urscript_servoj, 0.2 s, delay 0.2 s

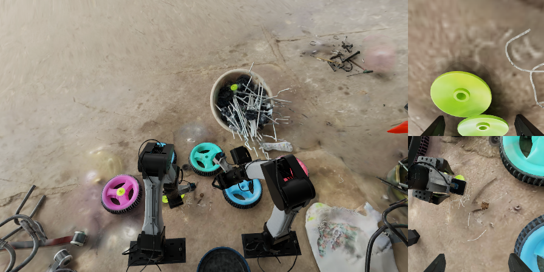R joints 17 100 38 -8 -30 -8, 270 -43 195, 14 57 -81, 52 -74 -43, 62. L joints -9 138 45 5 -1 62, 263 176 17, 2 1 -100, -94 -33 -3, 69. Camera -130 34 1160, 56 -2 -83, -6 -100 -1
servoj([0.2942, 1.7426, 0.6561, -0.1390, -0.5206, -0.1322]) # right
rq_move(89) # right
servoj([-0.1505, 2.4151, 0.7780, 0.0849, -0.0112, 1.0819]) # left
rq_move(69) # left

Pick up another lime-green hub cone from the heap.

rq_move(90) # right
servoj([-0.1502, 2.4152, 0.7759, 0.0849, -0.0115, 1.0776]) # left
rq_move(154) # left
